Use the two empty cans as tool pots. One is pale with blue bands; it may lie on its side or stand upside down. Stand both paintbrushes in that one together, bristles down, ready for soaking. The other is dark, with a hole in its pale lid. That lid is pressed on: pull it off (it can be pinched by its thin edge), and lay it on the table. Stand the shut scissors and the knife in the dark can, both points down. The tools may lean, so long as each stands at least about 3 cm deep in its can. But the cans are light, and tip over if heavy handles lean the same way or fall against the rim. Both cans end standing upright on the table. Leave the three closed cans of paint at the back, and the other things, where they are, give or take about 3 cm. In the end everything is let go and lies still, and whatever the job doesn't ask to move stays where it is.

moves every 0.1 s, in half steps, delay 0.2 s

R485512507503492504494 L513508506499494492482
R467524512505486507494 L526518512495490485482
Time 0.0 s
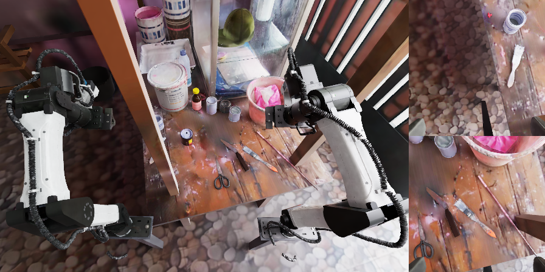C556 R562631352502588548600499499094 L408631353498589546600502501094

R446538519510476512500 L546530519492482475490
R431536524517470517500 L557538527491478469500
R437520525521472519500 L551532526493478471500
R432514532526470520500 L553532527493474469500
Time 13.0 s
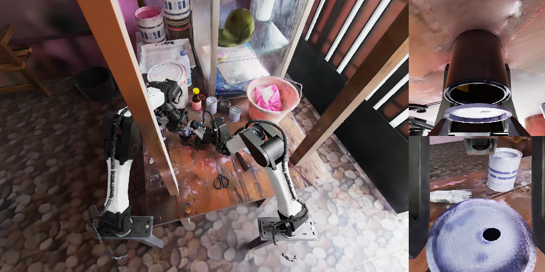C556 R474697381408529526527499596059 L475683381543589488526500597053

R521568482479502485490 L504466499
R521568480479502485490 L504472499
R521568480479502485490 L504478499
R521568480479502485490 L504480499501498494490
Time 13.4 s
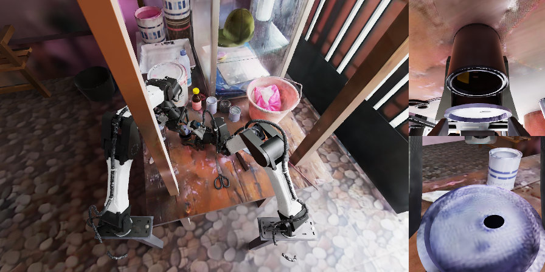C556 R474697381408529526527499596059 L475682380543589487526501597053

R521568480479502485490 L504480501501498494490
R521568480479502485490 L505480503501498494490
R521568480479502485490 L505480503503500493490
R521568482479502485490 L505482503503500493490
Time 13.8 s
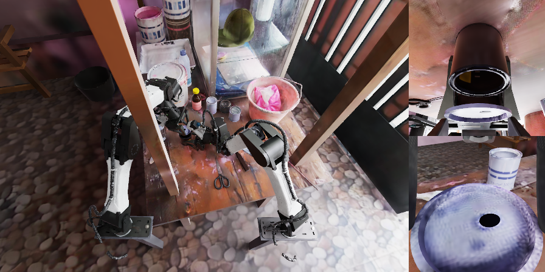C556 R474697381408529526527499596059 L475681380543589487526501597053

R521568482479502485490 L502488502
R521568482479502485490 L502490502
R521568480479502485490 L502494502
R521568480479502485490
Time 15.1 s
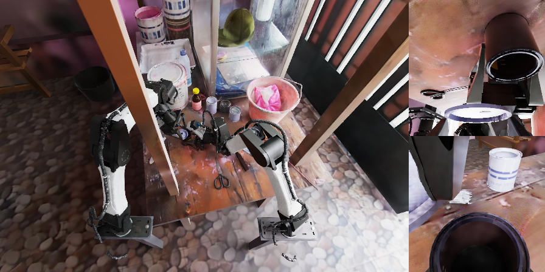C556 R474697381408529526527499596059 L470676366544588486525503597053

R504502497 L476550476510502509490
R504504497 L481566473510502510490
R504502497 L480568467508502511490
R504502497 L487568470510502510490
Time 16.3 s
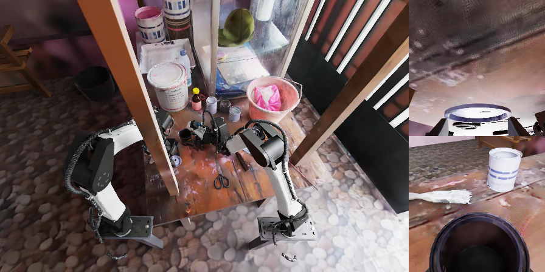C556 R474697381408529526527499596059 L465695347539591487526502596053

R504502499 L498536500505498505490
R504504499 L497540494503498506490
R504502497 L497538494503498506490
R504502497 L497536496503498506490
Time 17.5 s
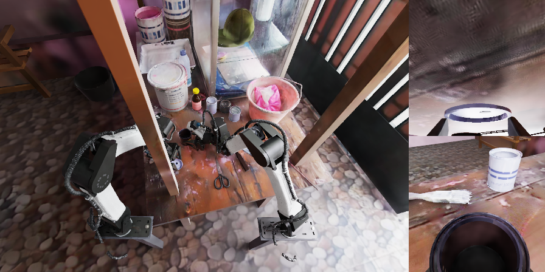C556 R474697381408529526527499596059 L466700346540591490526499597053

R504504497 L493524497499498506490
R504504497 L494518499
R504502497 L496514501
R504502497 L498512498
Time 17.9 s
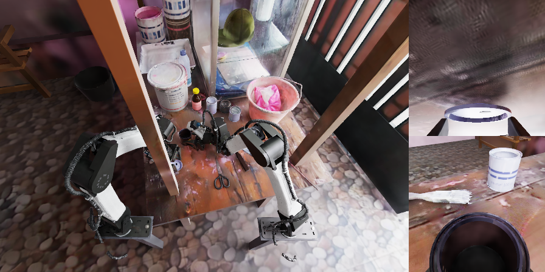C556 R474697381408529526527499596059 L465701346538592492525498597053

R504504497 L497510496
R504502497 L499508496
R504502497 L499504496
R504504497
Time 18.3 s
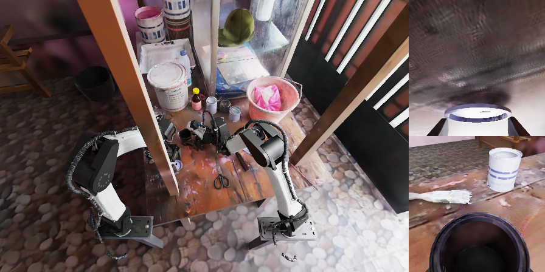C556 R474697381408529526527499596059 L465702346537592491525499597053

R504502497
R504502497
R504502497 L500500498500502500519
R504502497 L500500498500502500519
R504504497 L500500498500502500514
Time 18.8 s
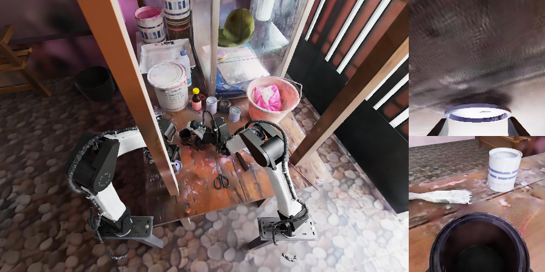C556 R474697381408529526527499596059 L465703346537593491525499597057

R504502497
R504502497
R504502497
R508492497498500500490 L500486498
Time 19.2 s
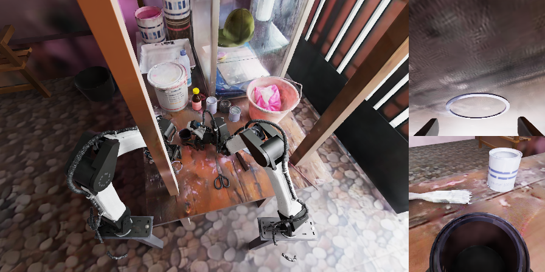C556 R474697381408529526527499596059 L465703346537593491525499597070

R513480496498502500490 L498470498
R539462489498512500490 L490450500506506499523
R562444483498520500490 L482430503512510500523
R584444482500528502490 L473418511522518498512
R590444491503532506490 L464416514528522499500
R583444498506532509490 L458428515528522499500
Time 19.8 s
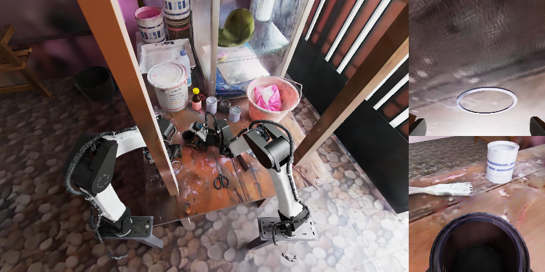C556 R483696376412535533536501593059 L464697345536593492530497595093

R580458503508532511490 L449434513529526503500
R580470505510532512490 L447434513533530504500
R564474507513528514490 L455442512531526505500
R552484509510524512490 L449436511534530506500
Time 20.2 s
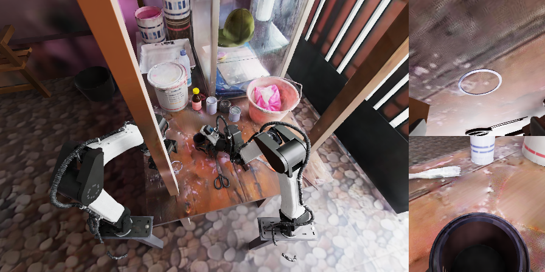C556 R494697373418536544547501588059 L458691346535593497539488591093

R542492511508520511490 L443436510536534508500
R532498511505516507490 L433430511539538512500
R524502512503512508490 L429426512541540515500
R518502511503508506490 L431424512541542517500
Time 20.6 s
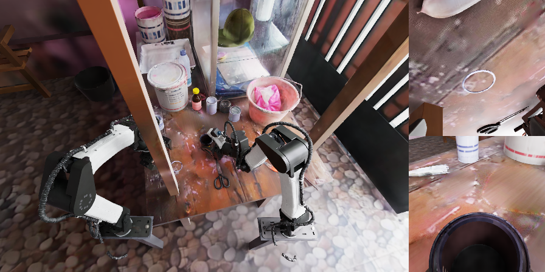C556 R499697373420532551554500584059 L451684347534594506552476582093

R518502509501508504490 L431420514542542519500
R517502507498506502490 L431418514542544521500
R517504507498506502490 L431418512543544525500
R517504507498506502490 L429420512541544527500
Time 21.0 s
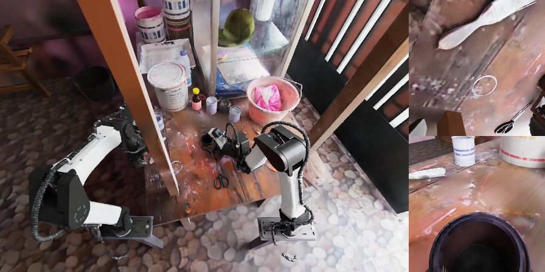C556 R499697374420530553555499583059 L441676349529595516567468567093

R517504507498506502490 L429420510540544530500
R517504507498506502490 L429418512538544532500
R517504507498506502490 L429416510536544534500
R517504505498506502490 L431416510535542537500
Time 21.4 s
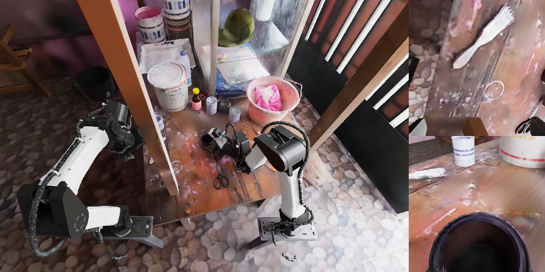C556 R499697374420530553555499583059 L431668350522594525582468548093

R517504505498506500490 L428416508535542537500
R517504505498506500490 L428416508533542539500
R517504505498506500490 L432420505531538539500
R517504507498506502490 L450432504526532532500
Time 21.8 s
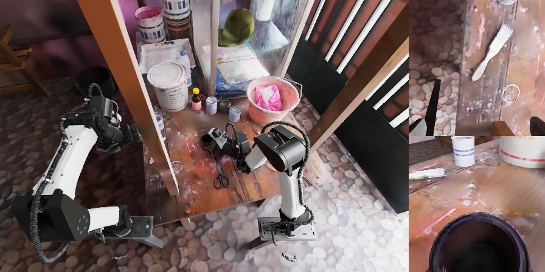C556 R499697374420530553555499583059 L421659352512594533594479526093

R517504505498506500490 L458436501521528529500
R515504506 L460440503521524527500
R515504504 L460440505520520525500
R513504502 L464444504518516523500
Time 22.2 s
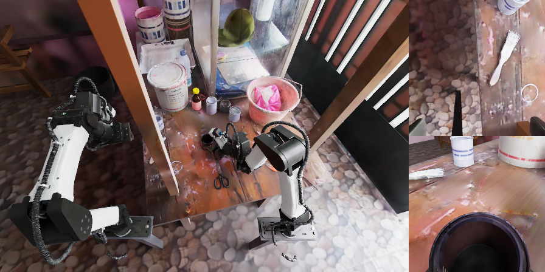C556 R500697374421529554556499583059 L415654352506593537599488512093

R511504502 L472448503517512517500
R511504502 L474450502517510515500
R511504502 L474454502517508515500
R511504502 L474452504517508515500
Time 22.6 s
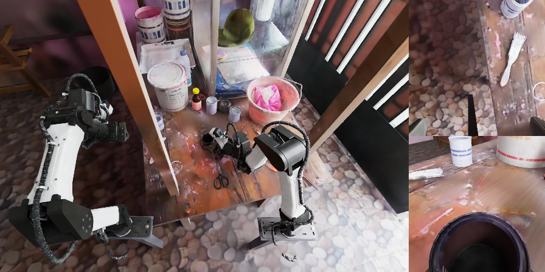C556 R500697374421529554556499583059 L412652352503592539600494506093

R511504502 L474450504517508515500
R510504500 L476448504517508515500
R511504502 L480454503516506511500
R510504500 L484460503514502510500
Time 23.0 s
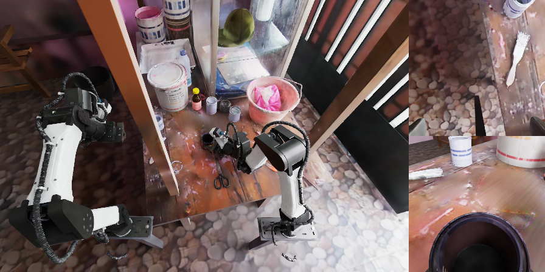C556 R500697374421529554556499583059 L410650353501592540600498501093

R510504500 L486464502514500508500
R510504500 L488464502514500508500
R510504500 L489464504513500506500
R510504500 L489464504513500506500
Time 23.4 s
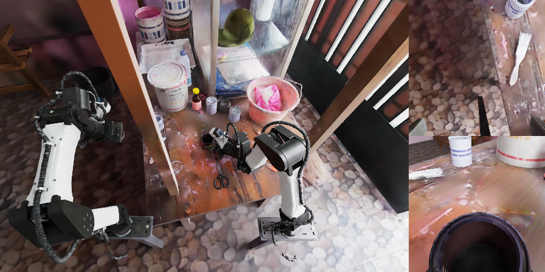C556 R500697374421529554556499583059 L410649353500591540600500500093

R508504501 L490466502513500504500
R508504501 L494476499511500504500
R508504501 L498486500507500503500
R509504503 L500494502
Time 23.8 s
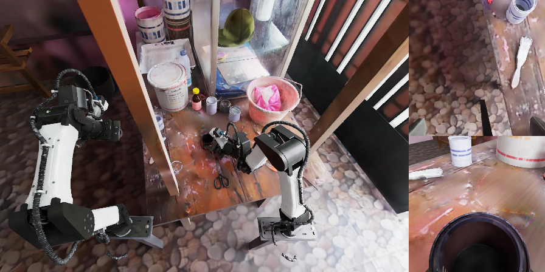C556 R500697374421529554556499583059 L409645353498589545600502500093

R511504502 L499500504
R508504501 L501500504
R508504501 L501500504
R508504501 L501500504
R508504501 L501500504
R508504501 L501500504
R508504501 L501500504
R509504503 L499500504
R508504501 L499500504
R508504501 L499500504
R508504501 L501500504
R508504501 L501500504
R508504501 L499500504
R508504501
R508504501
R508504501
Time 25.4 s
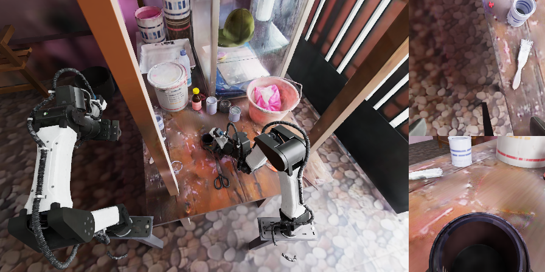C556 R500697374421529554556499583059 L408645353497589546600503501093

R508504501
R508504501
R508504501
R508504501
R508504501
R508504501
R508504501498502500527
R508504501498502500527
R506498501498502502519
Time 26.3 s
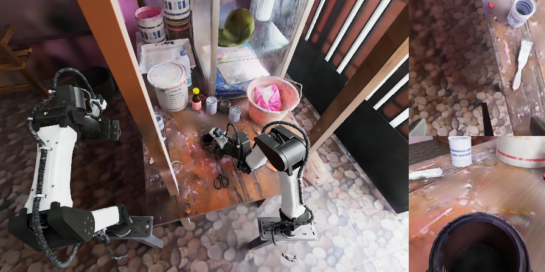C556 R502699374423532555558501582075 L408645353497589546600503501093

R490470504509496507500
R490470504509496507500
R490472504509496507500
R503462493509496507500
R516454485507496507500
R536440474507498505500
R547424468509498503500
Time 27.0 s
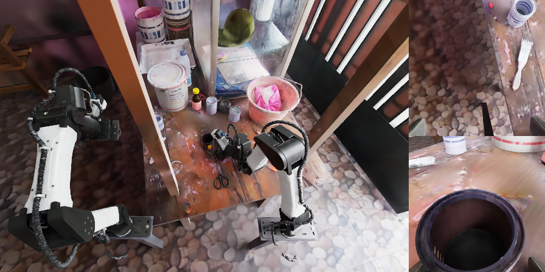C556 R505701372425535556560502580085 L408645353498589546600503501093

R555422464506498497464
R559434464502500489463
R538460471500498490481
R543484468490500479500
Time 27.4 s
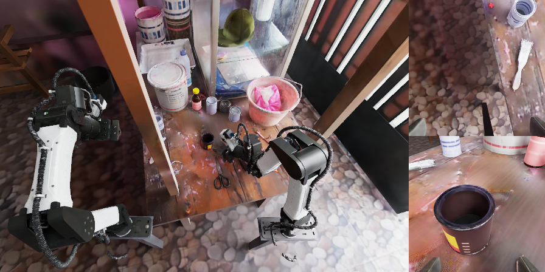C556 R515691369428535559563500577049 L408645353497589546600503501093

R557500466483504470500
R550500471485504474500
R558500472483506470500
R567512466476508466500
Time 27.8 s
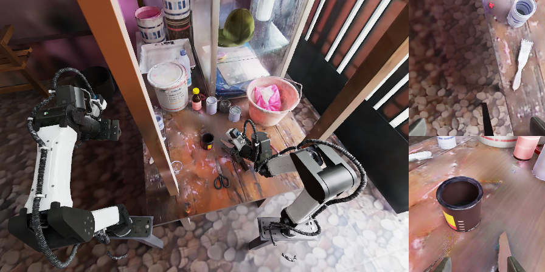C556 R524688365434546559566497575049 L408645353497589546600503501093

R558508474481506471500
R563492477483506470500
R567488478478504467500
R554482485483502474500
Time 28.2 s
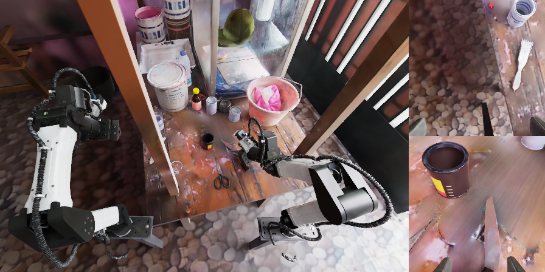C556 R534692360446563555569496572049 L408645353497589546600503501093

R560480482481500473500
R568488470475498470500
R559486476480498475500
R562480473478496475500
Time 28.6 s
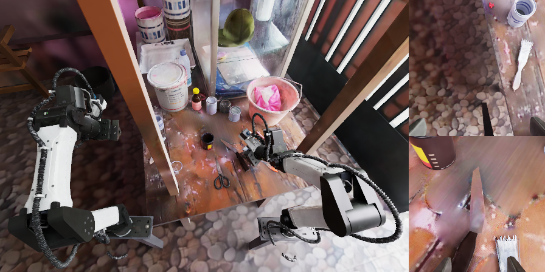C556 R545692358458576549571495570049 L408645353497589546600503501093

R567482466473494474500
R558480472478494479500
R554486471476492480500
R547498468473492482500
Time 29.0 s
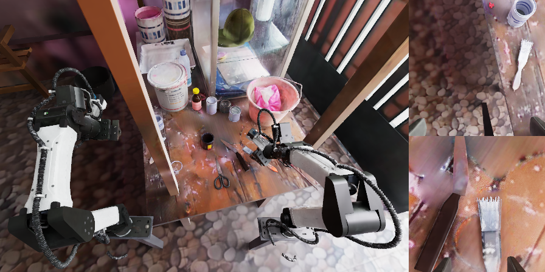C556 R555690355468586540571495570049 L408645353497589546600503501093

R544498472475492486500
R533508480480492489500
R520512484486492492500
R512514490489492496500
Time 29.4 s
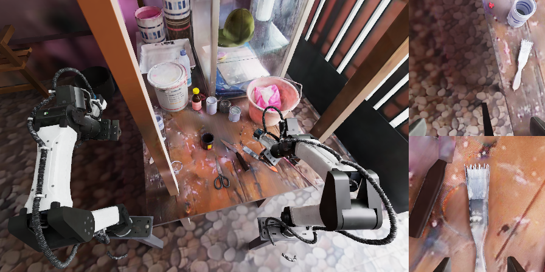C556 R562692352473591531570497571049 L408645353497589546600503501093

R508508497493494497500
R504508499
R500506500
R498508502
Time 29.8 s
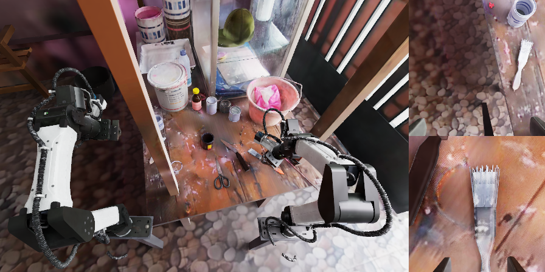C556 R564695351475593525569499572049 L408645353497589546600503501093

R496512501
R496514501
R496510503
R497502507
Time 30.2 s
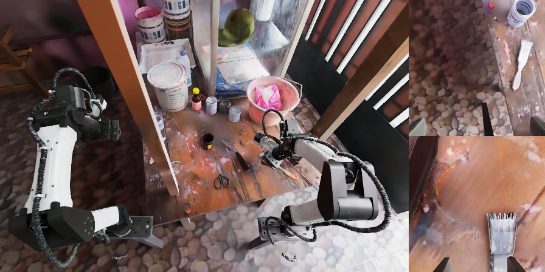C556 R564697350475594523569500573049 L408645353497589546600503501093

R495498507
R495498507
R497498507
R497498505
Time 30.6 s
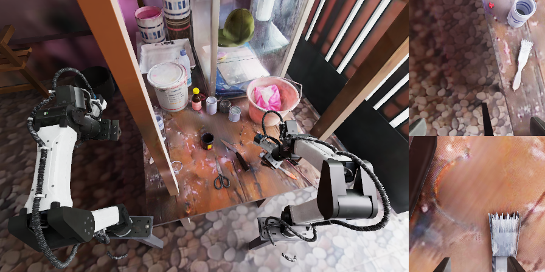C556 R564698350475594523569500573049 L408645353497589546600503501093

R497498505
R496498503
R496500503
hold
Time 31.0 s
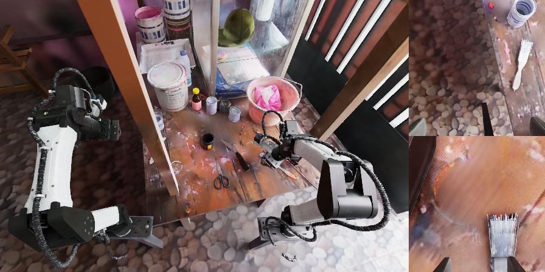C556 R564698351475594524568499573049 L408645353498589546600503501093

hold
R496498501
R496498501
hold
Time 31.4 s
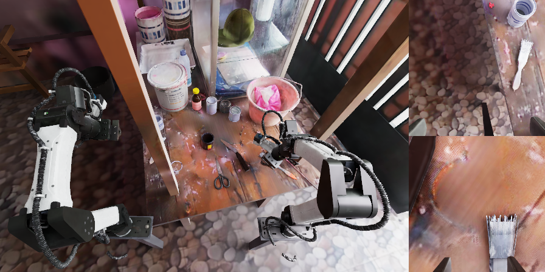C556 R564698351475594524568499573049 L408645353498589546600503501093

hold
R504498499495502495500
R512498500488502490500
R524498500478502479500
R533494501475502472500
R529494493477502473500
R531498480475502472500
R530498477473502472500
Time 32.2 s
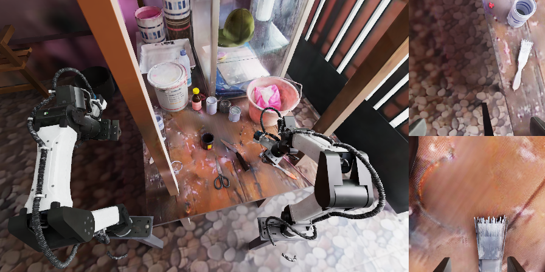C556 R566698354482597518568499573049 L408645353498589546600503501093

R531496480473502472500
R530494483478502475500
R529494481478502475500
R531494479475502474500
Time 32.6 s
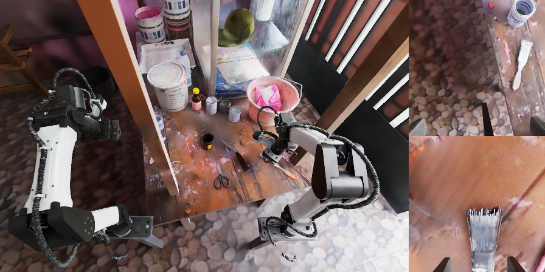C556 R569699353492599509568499574049 L408645353498589546600503501093

R525494480480502477500
R519492481485502482500
R515492479487502486500
R513492482490502488500
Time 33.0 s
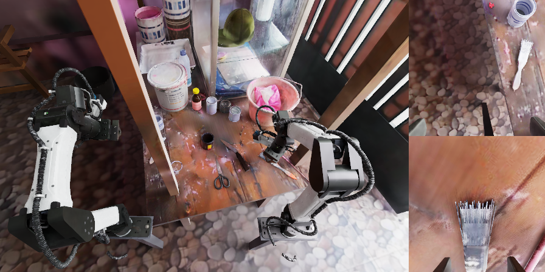C556 R571700353498600503567499574049 L408645353498589546600503501093

R509490484490502490500
R510490486490502491500
R508492488493502493500
R506496489493502495500
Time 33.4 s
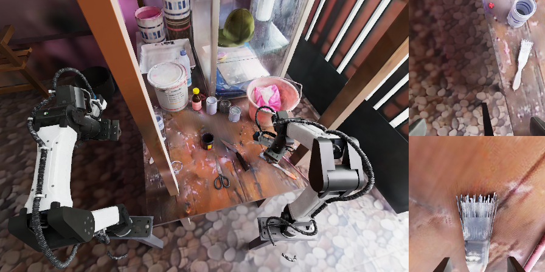C556 R572699352501600501567499574049 L408645353498589546600503501093

R505500491
R501500496
hold
hold
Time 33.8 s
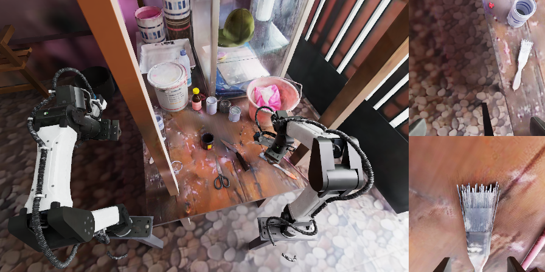C556 R573699350503600498568499573049 L408645353498589546600503501093

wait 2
R498504502
R498508502
R500516500
R500522500
R500522500
R500526500
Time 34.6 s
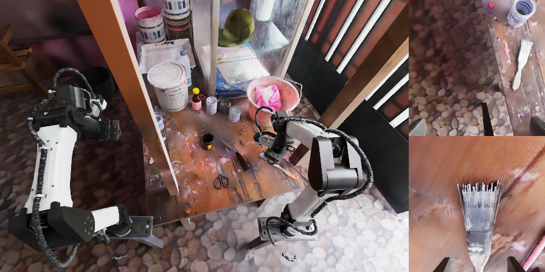C556 R573699350503600497568500573049 L408645353498589546600503501093

R502528500
R502528500
R502528500
R502528500
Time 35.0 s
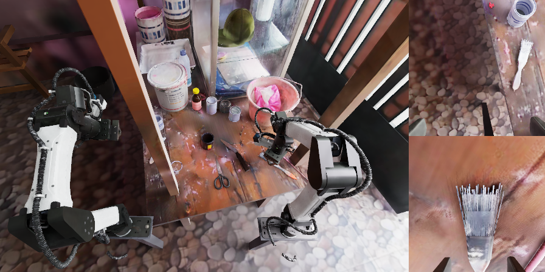C556 R573701350503600497568500573049 L408645353498589546600503501093

R502524500
R502520500
R502516502504500501495
R502516500504500501495
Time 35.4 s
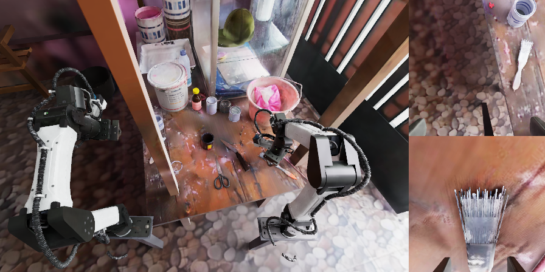C556 R573702350503600497568500573048 L408645353498589546600503501093

R502516498504500501489
R502514498504500501489
R502508502504500501489
R501502506504500501489
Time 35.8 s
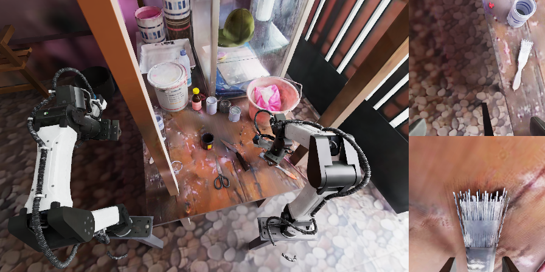C556 R573704349503600497568500573035 L408645353498589546600503501093

R499500506504498501489
R500500502502498500489
R500500500500498500489
R500500500500498500489
